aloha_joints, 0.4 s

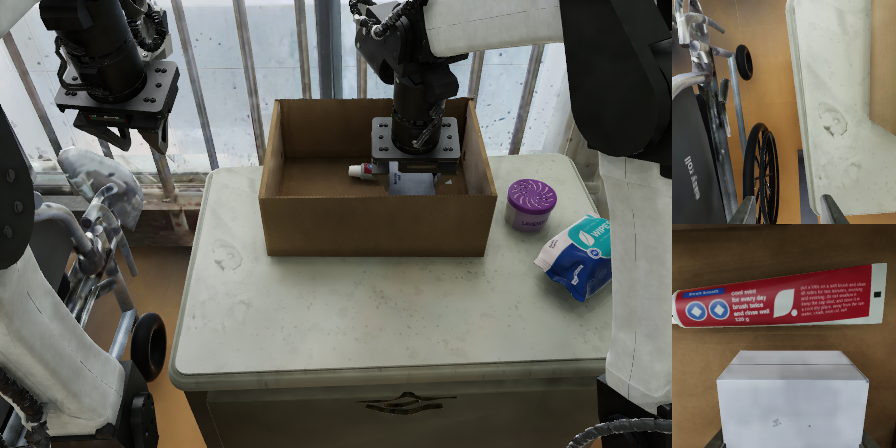R joints 27 114 85 -52 6 29, 376 -58 52, 20 -2 -98, -4 -100 1, 56. L joints 3 84 79 -71 -1 8, 299 243 182, 24 2 -97, -10 -99 -5, 37. Camera -197 26 550, 71 2 -71, 1 -100 -2
[0.045, 1.464, 1.382, -1.247, -0.010, 0.148, 0.39, 0.477, 1.991, 1.492, -0.902, 0.107, 0.503, 0.60]

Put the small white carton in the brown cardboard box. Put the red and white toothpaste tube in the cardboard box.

[0.099, 1.400, 1.373, -1.284, 0.027, 0.105, 0.40, 0.485, 2.012, 1.426, -0.831, 0.090, 0.495, 0.53]
